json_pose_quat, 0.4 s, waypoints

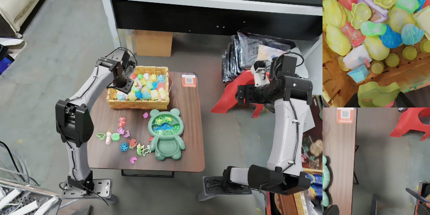R 280 -355 314, 48 0 -88, -2 -100 -1, 92. L 436 152 149, 27 -10 -96, -44 -90 -3, 42. Camera -120 9 933, 49 -3 -87, -3 -100 2
{"right": {"position": [0.280, -0.355, 0.314], "rotation": [0.002, -0.968, 0.009, -0.250], "gripper": 0.092}, "left": {"position": [0.436, 0.152, 0.149], "rotation": [0.017, 0.963, -0.225, 0.144], "gripper": 0.042}}

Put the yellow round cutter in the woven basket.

{"left": {"position": [0.525, 0.158, 0.099], "rotation": [-0.020, 0.912, -0.364, 0.191], "gripper": 0.039}}
